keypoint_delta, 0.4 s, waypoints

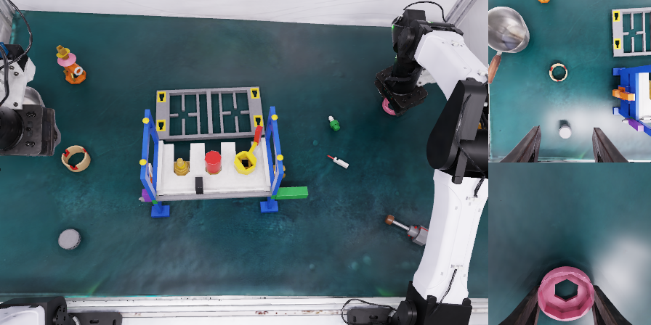R 400 710 520, 24 97 10, 39 0 -92, 52. L -297 498 283, 0 91 41, 100 0 1, 48. Camera 724, 4 90 44, 100 -5 0

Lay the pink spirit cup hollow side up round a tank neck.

R359393425533493474518487560 L500500500504500500495500500
